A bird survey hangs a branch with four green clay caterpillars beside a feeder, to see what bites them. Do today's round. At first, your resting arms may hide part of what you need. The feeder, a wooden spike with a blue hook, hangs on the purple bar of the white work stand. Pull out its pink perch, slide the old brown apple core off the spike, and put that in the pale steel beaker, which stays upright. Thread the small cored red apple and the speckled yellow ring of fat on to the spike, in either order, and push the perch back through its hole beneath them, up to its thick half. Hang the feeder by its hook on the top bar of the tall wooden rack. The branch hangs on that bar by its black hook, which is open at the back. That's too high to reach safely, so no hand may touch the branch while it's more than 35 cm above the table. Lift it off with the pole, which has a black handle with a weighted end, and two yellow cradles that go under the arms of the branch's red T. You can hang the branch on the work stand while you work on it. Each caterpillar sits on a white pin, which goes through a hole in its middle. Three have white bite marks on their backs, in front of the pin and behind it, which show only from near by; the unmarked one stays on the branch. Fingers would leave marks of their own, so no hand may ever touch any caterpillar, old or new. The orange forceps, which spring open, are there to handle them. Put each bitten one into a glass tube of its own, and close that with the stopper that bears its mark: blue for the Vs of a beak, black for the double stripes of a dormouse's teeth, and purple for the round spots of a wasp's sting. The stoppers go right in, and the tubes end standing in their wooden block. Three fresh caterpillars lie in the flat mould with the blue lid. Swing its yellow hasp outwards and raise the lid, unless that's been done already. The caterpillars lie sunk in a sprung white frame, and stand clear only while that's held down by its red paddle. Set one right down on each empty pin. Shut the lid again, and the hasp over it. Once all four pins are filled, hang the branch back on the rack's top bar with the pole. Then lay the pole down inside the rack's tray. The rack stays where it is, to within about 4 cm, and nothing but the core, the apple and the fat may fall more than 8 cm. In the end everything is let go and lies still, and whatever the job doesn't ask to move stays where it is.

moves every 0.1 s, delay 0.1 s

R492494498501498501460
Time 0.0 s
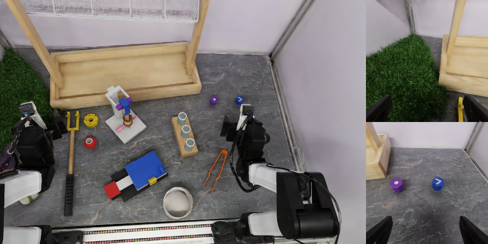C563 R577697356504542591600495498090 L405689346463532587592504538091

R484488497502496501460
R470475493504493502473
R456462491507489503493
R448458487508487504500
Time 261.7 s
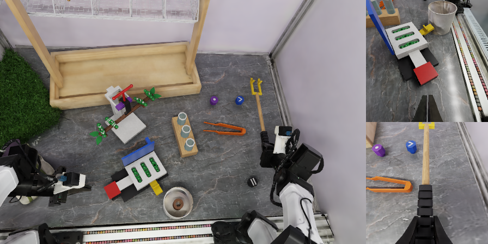C563 R602698328497562579600506499020 L453693288584555503504499400000

R526514490512503493490
R521510495510500493490
R513501502509498492490
R508501505505496494490
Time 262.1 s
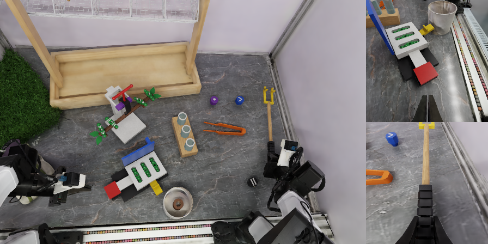C563 R609706323505558581599505491020 L453693288584555503504499400000

R502504507501495495490
R500509506497496497490
R500506505498496498490
R501505504498497498490
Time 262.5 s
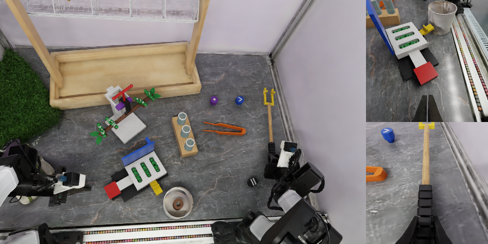C563 R610709323504560580600503493020 L453693288584555503504499400000

R502504505498498497490
R503505505498498497490
R503502506499498497490
R503503505499498498490
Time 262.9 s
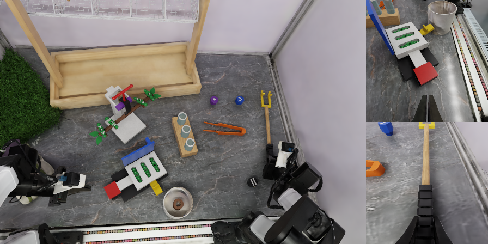C563 R609711323504562579600503493020 L453693288584555503504499400000

R503503506499498498490
R502504506499498498490
R502501507500498498490
R502498506500498498490
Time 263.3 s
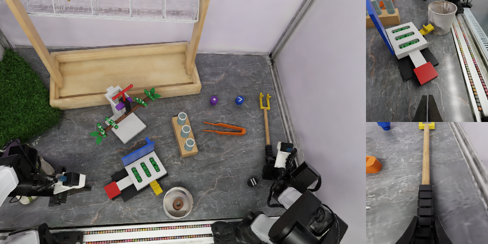C563 R610713323504563577600502493020 L453693288584555503504499400000

R502498505
R502499505
R502498505
R502498505
R501499504
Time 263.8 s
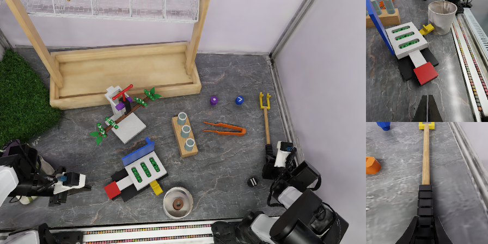C563 R610713324504563578600501494020 L453693288584555503504499400000

hold
hold
hold
hold
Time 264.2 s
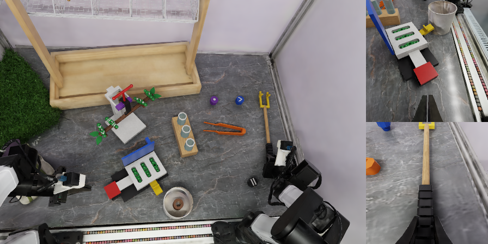C563 R610713324504563577600501495020 L453693288584555503504499400000

hold
R500500500500500500515
R499500500500500500515
R499491500500500500513
R498483499
R489474501500496501500
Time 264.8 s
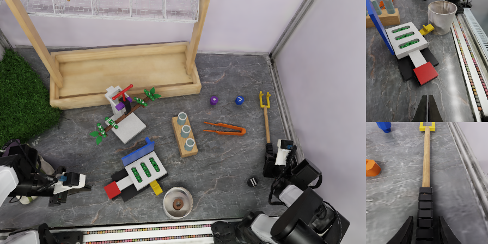C563 R611710325504562578600499495033 L453693288584555503504499400000

R478471503499493502500
R463482504497488504500
R454493504495486506500
R454500504494486507500
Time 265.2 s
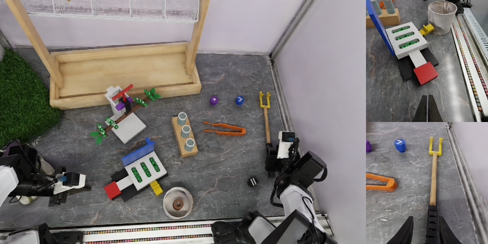C563 R603699330497559581600496506033 L453693288584555503504499400000

R455499505495484506525
R457494508497483504525
R466494506498486503513
R465494507498484502500
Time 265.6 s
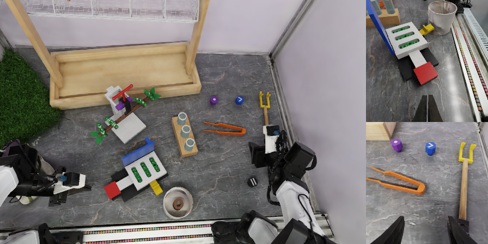C563 R590697333481561577597499525058 L453693288584555503504499400000

R464495509498481502500
R460495512498477502500
R460497511498476503500
R462498509498475503500
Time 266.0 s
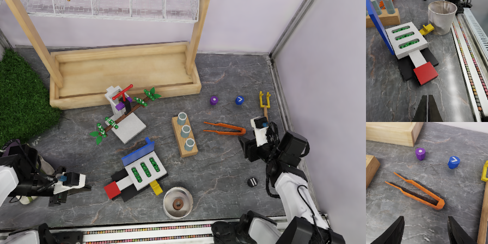C563 R580694338468561573591498542058 L453693288584555503504499400000

R464499508498475503500
R467500507498474502500
R469501506498473502500
R472503504497473502500
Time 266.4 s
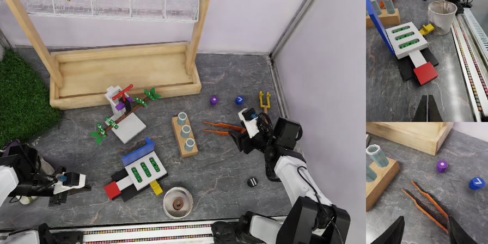C563 R570692344449560561575498566058 L453693288584555503504499400000

R474504502497473503500
R476506499497473503500
R478506497496472504500
R481508495496472504500
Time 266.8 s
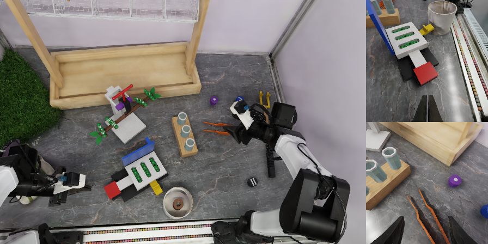C563 R565692349437561548559496581058 L453693288584555503504499400000

R484508494496472504500
R490511490495472504500
R494512488494472504500
R498515485493475505500
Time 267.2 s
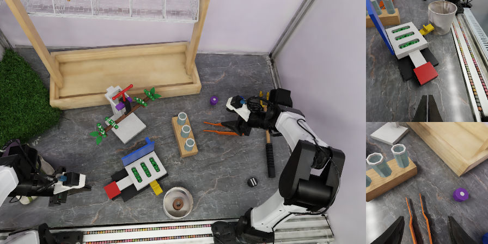C563 R563694354427561531535494593058 L453693288584555503504499400000

R499516481493479506500
R498514478492483506500
R498512478492489506500
R498509480492494506500
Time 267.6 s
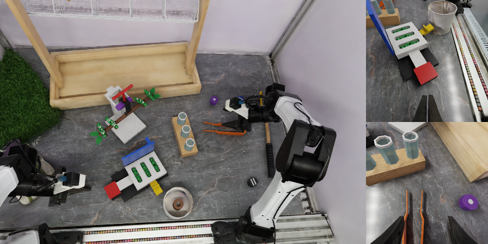C563 R563699356423562515513493599058 L453693288584555503504499400000

R498508481492498506500
R499509484492500505500
R499510486491501505500
R499512486491501506500
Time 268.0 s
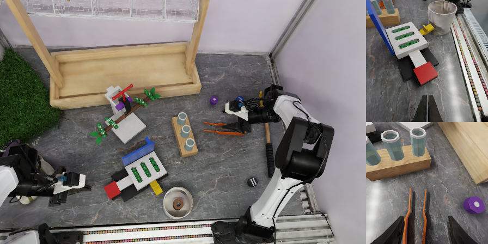C563 R563701354422562512508492599058 L453693288584555503504499400000

R499511486491501505500
R499508486491502505500
R499505487492502505500
R499504487492502505500
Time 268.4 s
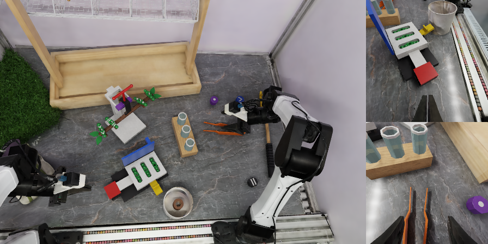C563 R563702354422561511508493599058 L453693288584555503504499400000

R499504486491502505500
R499504486491502505500
R498504487491502505500
R498503489493501504500
R497501493496501503500
R498499496
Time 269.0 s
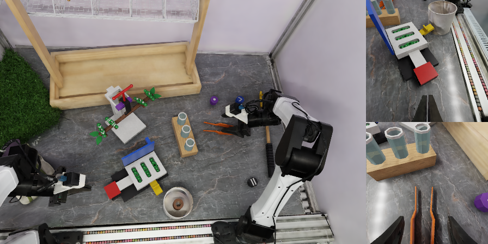C563 R563704351420559508509500600058 L453693288584555503504499400000

hold
R501498501
R501498502
R501498502
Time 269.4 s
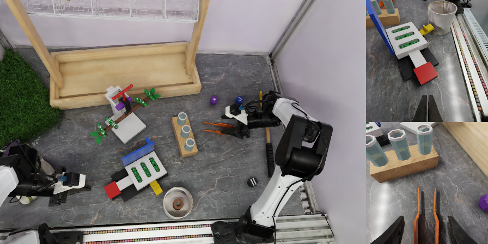C563 R563704350419558507510501600058 L453693288584555503504499400000

R501498502
R501499502
R501499502
R501499502
R501499501
R501498502
R501505503
R501511504502500499500
R499516503
R498520501501499499500
R496523498
R496519498
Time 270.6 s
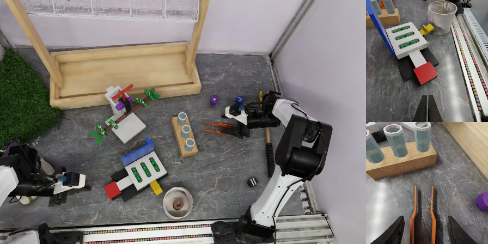C563 R563706351420559509510498599058 L453693288584555503504499400000

R497517498
R498516498
R497517497
R497519496497499500500
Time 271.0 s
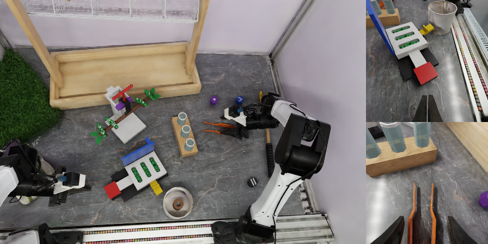C563 R563709351420559509510497599058 L453693288584555503504499400000

R497519496497499501500
R497517496497499500500
R497513497
R497509497
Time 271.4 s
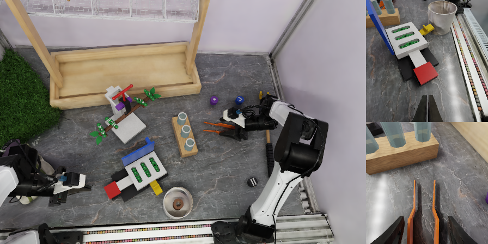C563 R563711351420559508510499600058 L453693288584555503504499400000

R497509497
R497509497
R497509497
R498508497
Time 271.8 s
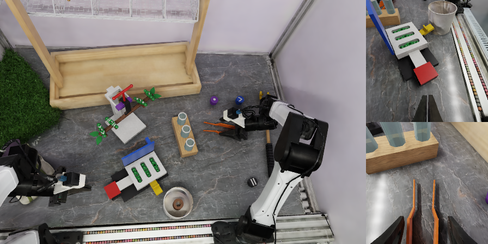C563 R563712351420559509510499600058 L453693288584555503504499400000

R498506497498499500476
R498503498499499500476
R499502499500499500487
hold
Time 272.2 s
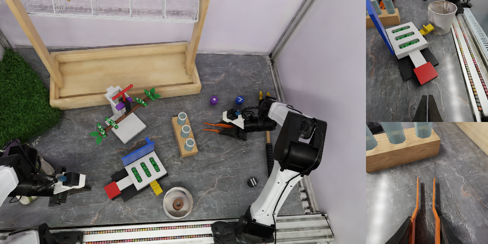C563 R563713351419559508510500600036 L453693288584555503504499400000

hold
hold
hold
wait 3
R499492499
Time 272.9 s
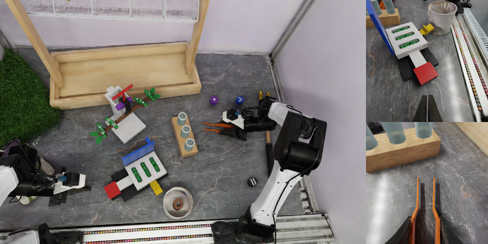C563 R563713351419558508509500600036 L453693288584555503504499400000

R499483499
R501471497499503499500
R503459496499505499500
R503442488500511498500
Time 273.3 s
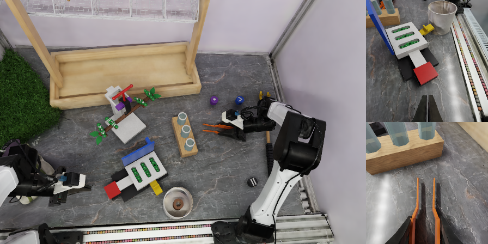C563 R562711349419559506509502600036 L453693288584555503504499400000

R501431479500517497500
R492429470498522497500
R485431472499525496500
R479444478499525497500
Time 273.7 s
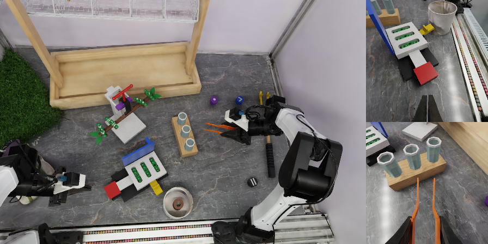C563 R560695340422561515521503598036 L453693288584555503504499400000

R474454483498524498500
R474464489498524499500
R475469492498524499500
R485474500500521499500
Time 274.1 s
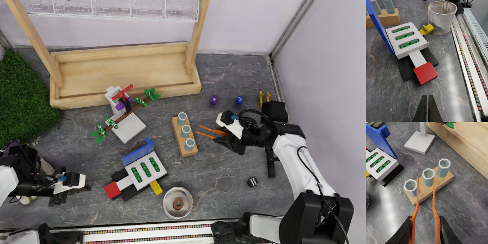C563 R548682329429565527539505592036 L453693288584555503504499400000

R484474502502521499500
R481474501502521499500
R482476500503518500500
R480473501505519500500
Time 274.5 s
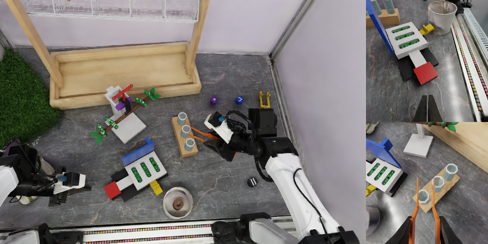C563 R540678324434569531549507587035 L453693288584555503504499400000

R478474503505522500500
R478476502506520500500
R476474504507521502500
R476473507507523503500
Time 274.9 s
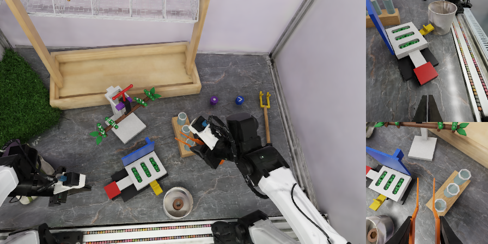C563 R531676319441572536557506582035 L453693288584555503504499400000

R470472506507524503500
R480471510508520505500
R479468515509522506500
R475466516509522507500
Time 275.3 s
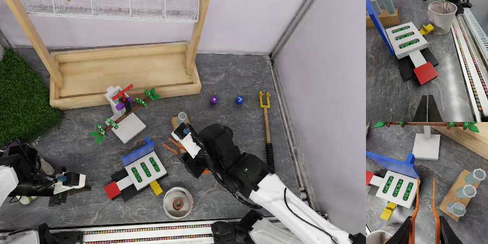C563 R521677314451577541567504574035 L453693288584555503504499400000

R462465510509521507500
R472466512509518509500
R474467514509519509500
R471469513509520509500
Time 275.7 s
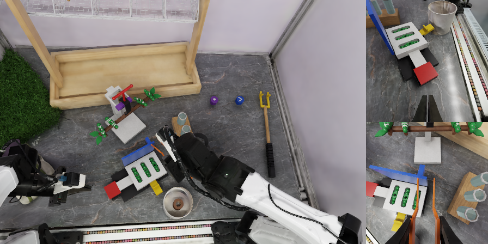C563 R511675311457578546574501568035 L453693288584555503504499400000

R460468509508519509500
R471471508507516509500
R474473510507517509500
R472474509506517509500
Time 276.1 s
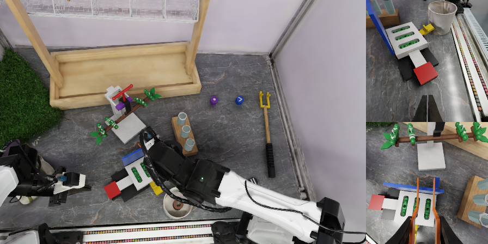C563 R500674309462577550578498562035 L453693288584555503504499400000

R461475506506517509500
R470476507506514509500
R472477508506515509500
R471478508505516508500
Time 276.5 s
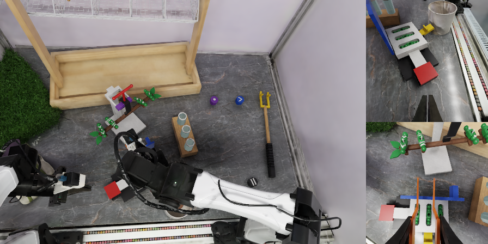C563 R489675307468578554584497555035 L453693288584555503504499400000

R460478506505516508500
R471480506505513509500
R474482509505513508500
R476481512505513508500
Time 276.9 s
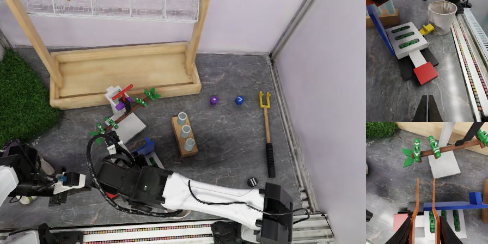C563 R479676305472578556587496549035 L453693288584555503504499400000

R469480513506512508500
R475484515505510508500
R485485519505509507500
R490483523506509507500
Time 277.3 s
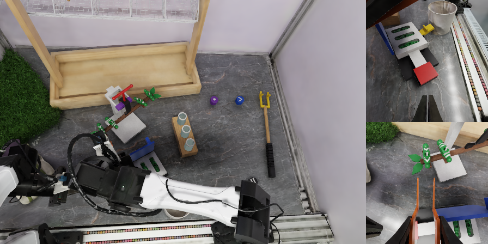C563 R470677306475578558590496544035 L453693288584555503504499400000

R492481522506508507500
R494480523506507508500
R496481524506507508500
R496481525506506508500
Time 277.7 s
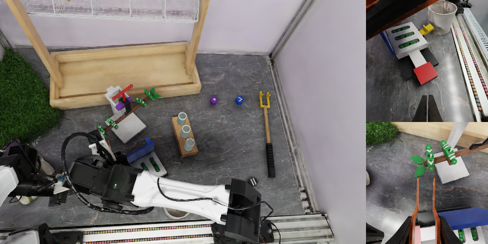C563 R468679307477578558590495543035 L453693288584555503504499400000

R494481524506506508500
R491481524506505509500
R491478522506505509500
R492477520506504509500
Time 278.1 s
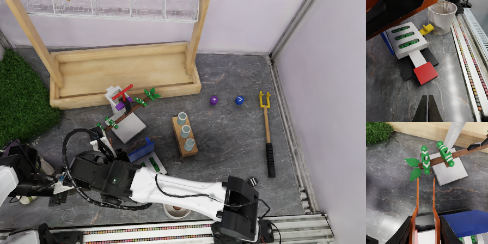C563 R468681310479578558591494541035 L453693288584555503504499400000

R492476517506504509500
R493476516506504509500
R493476516506504509500
R494477516506504509500
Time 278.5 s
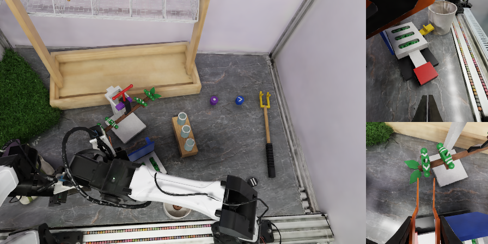C563 R467680311478578559591495541035 L453693288584555503504499400000

R495479514506504508500
R497484510505503506500
R498487505503502504500
R499490502502501503500
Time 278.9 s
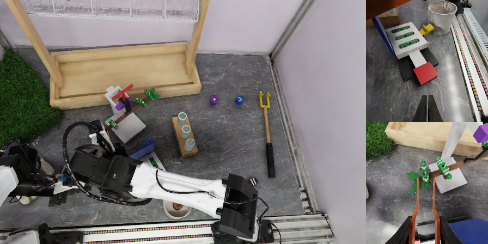C563 R466677314476575562592498538035 L453693288584555503504499400000

R501493501
R502496500
R502497499
R503497499
